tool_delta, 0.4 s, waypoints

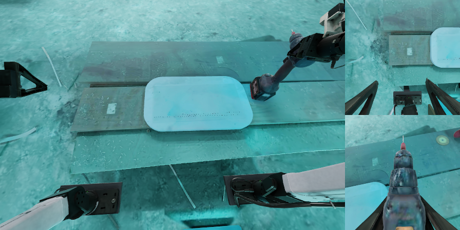R 481 294 394, 9 75 65, 99 2 -17, 54. L -341 222 168, -1 89 45, 100 -1 4, 92. Camera 685, 2 91 42, 100 -2 0

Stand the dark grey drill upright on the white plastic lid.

R527499467498508499459 L500500500
